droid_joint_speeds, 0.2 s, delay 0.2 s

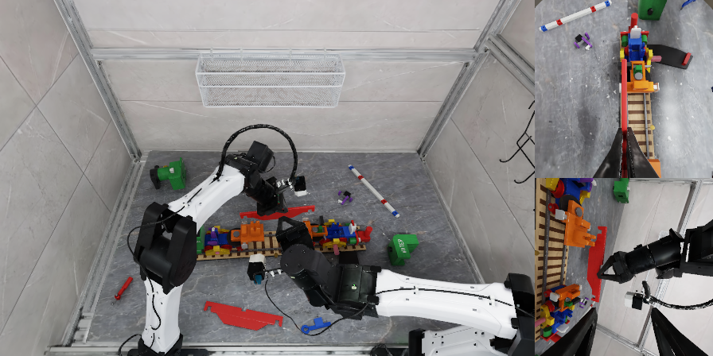R joints 72 79 56 -9 49 -75, 237 14 262, 89 29 -34, 27 27 93, 64. L joints -28 115 98 -52 29 53, 372 10 156, 4 -59 -81, -100 -5 -1, 6. Camera -120 65 888, 64 -1 -77, 0 -100 1

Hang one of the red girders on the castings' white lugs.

[0.00, 0.00, 0.00, 0.00, 0.00, 0.00, 0.31, 0.01, 0.01, -0.02, 0.02, 0.02, 0.03, 1.00]
